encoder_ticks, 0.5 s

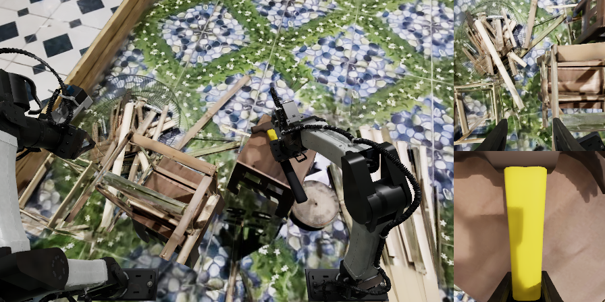R joints 19 118 78 -37 -1 2, 396 -168 274, 20 8 -98, 30 -95 -1, 30. L joints 17 87 98 -84 17 41, 305 355 538, 37 -19 -91, -45 -89 1, 47. Camera -13 3 1115, 45 1 -89, 0 -100 -1
2269,3387,2930,1621,2042,2072,30,2245,3034,3166,1095,2241,2520,47

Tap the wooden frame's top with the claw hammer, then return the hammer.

2260,3391,2911,1649,2058,2088,0,2245,3035,3166,1095,2241,2520,47
